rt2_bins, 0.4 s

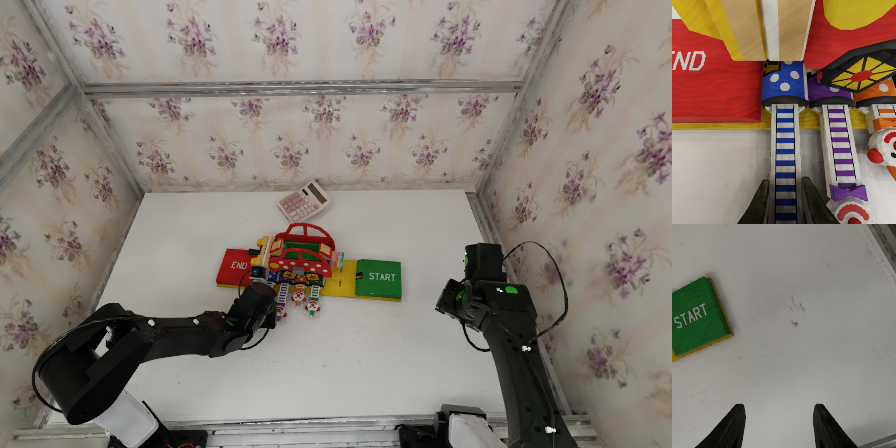R 237 -333 162, 42 -5 -91, -47 -87 -16, 50. L 323 115 28, 71 -9 -70, -12 -99 0, 22. Camera -126 -59 878, 65 -2 -76, -2 -100 1

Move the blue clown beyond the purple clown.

0 128 128 128 128 128 128 120 128 128 127 129 129 128 255
